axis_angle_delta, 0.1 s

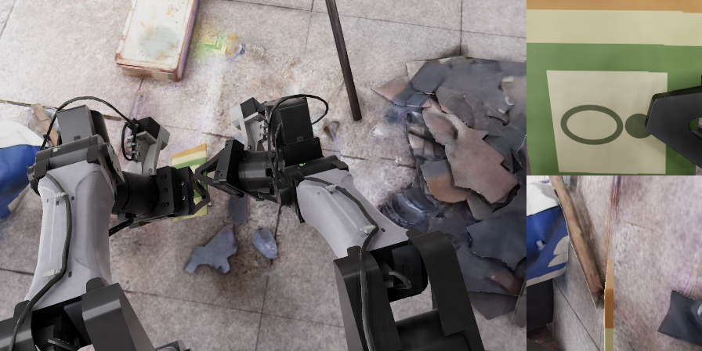R 307 152 98, 4 86 -51, 7 -51 -85, 3. L 258 172 96, 26 -46 -85, 17 -85 51, 70. Camera 51 19 809, 35 5 -94, 15 -99 0

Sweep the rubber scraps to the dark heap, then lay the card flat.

right position: 0.0 -0.1 -0.3; rotation: -0.95 -0.15 -0.27 1.3; gripper: 0.0
left position: -0.1 -0.4 0.1; rotation: -0.86 -0.38 -0.34 1.7; gripper: 5.8
